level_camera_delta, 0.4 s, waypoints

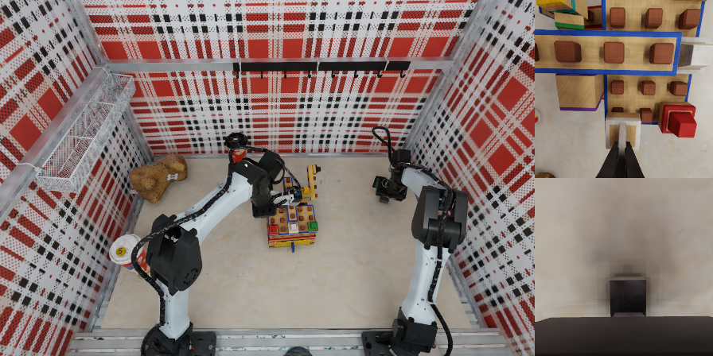R 460 870 638, 11 94 34, 95 1 -32, 49. L -2 730 480, 18 95 24, 8 23 -97, 5. Camera 899, 0 77 64, 100 1 0

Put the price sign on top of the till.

R500510494498500501499 L506502508501499500495
